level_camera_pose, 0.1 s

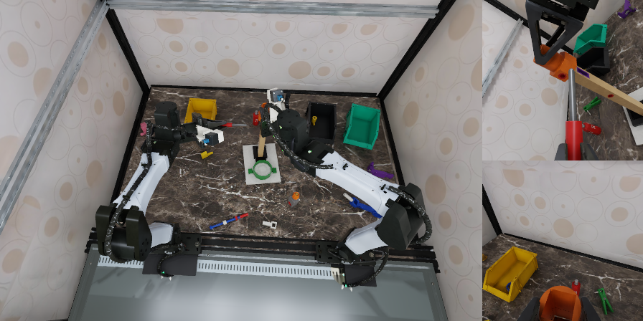R 78 655 530, -32 24 92, 95 1 32, 31. L -60 684 487, 89 22 39, 6 80 -60, 12. Camera 978, 0 89 47, 100 0 0
R520664382468524592595501532031 L485671372589522539506580440012

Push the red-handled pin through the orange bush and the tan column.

R520665382469526591595501532000 L485671372589522539506580440000
